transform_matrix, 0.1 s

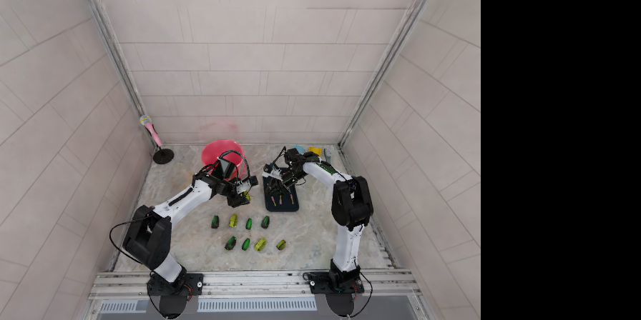R 329 -66 129, -23 75 -62, -93 3 37, 26. L 300 36 148, 18 -63 -76, 98 19 7, 60. Camera -127 66 892, 65 -1 -76, -1 -100 0
right matrix: -0.299 -0.927 -0.225 0.329 -0.656 0.029 0.754 -0.066 -0.693 0.373 -0.617 0.129; gripper: 0.026
left matrix: -0.097 0.980 0.175 0.300 0.755 0.187 -0.628 0.036 -0.648 0.071 -0.758 0.148; gripper: 0.060

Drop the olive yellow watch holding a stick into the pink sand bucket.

right matrix: -0.392 -0.911 0.130 0.347 -0.520 0.336 0.785 -0.095 -0.758 0.241 -0.606 0.132; gripper: 0.027
left matrix: -0.060 0.986 0.157 0.319 0.768 0.146 -0.624 0.063 -0.638 0.083 -0.765 0.204; gripper: 0.050
